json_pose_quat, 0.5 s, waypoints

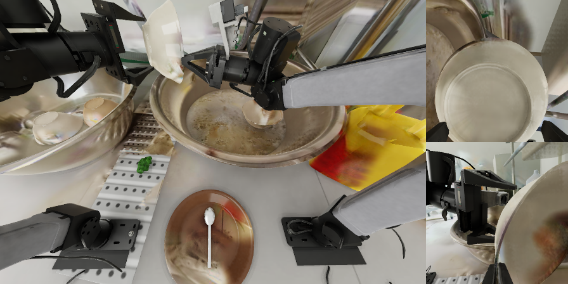R 327 55 324, 12 98 13, 99 -10 -10, 4. L 354 159 345, 79 -59 -18, 15 -10 98, 92. Camera -17 -2 462, 60 -1 -80, -1 -100 1
{"right": {"position": [0.327, 0.055, 0.324], "rotation": [0.529, -0.513, -0.411, -0.536], "gripper": 0.004}, "left": {"position": [0.354, 0.159, 0.345], "rotation": [0.576, 0.683, 0.348, 0.285], "gripper": 0.092}}

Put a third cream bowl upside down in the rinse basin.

{"right": {"rotation": [0.530, -0.513, -0.412, -0.535], "gripper": 0.000}, "left": {"position": [0.371, 0.164, 0.338], "rotation": [0.576, 0.681, 0.353, 0.284]}}
